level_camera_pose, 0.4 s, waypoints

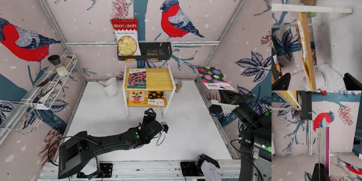R 373 358 305, -27 -3 96, 1 -100 -3, 2. L 88 629 323, 25 40 88, -11 92 -38, 88. Camera 796, 0 76 65, 100 0 0
R593589326473497596501400497002 L522657331525540588489592462088

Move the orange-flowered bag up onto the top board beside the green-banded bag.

R593589326473497596501400497000 L531658330520539590488592463088
